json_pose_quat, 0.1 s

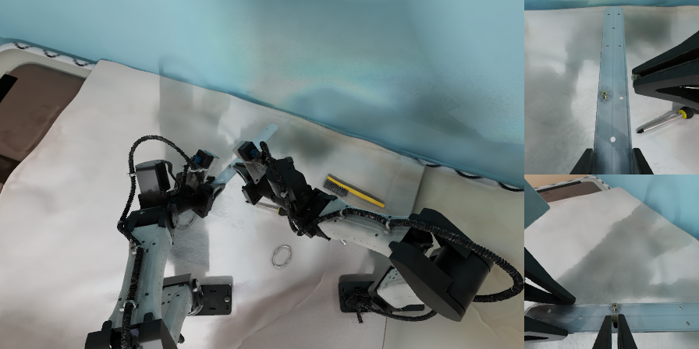R 295 108 143, 59 71 -40, 74 -66 -8, 5. L 265 164 118, 54 -57 -62, -63 -76 15, 31. Camera -7 53 867, 36 0 -93, -2 -100 -1
{"right": {"position": [0.295, 0.108, 0.143], "rotation": [0.256, -0.771, -0.322, -0.487], "gripper": 0.005}, "left": {"position": [0.265, 0.164, 0.118], "rotation": [0.208, 0.857, -0.275, 0.383], "gripper": 0.031}}

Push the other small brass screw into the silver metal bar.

{"right": {"position": [0.297, 0.111, 0.135], "rotation": [0.281, -0.768, -0.296, -0.494], "gripper": 0.000}, "left": {"position": [0.265, 0.164, 0.117], "rotation": [0.209, 0.857, -0.275, 0.383], "gripper": 0.000}}
